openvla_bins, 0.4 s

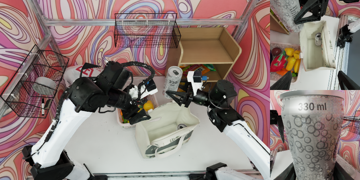R 150 -11 627, -92 -33 22, 40 -72 57, 57. L 31 65 563, 68 29 67, 30 73 -62, 81. Camera 872, -1 -65 -76

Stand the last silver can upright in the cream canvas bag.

99 192 130 129 115 96 99 128 128 128 128 128 128 234
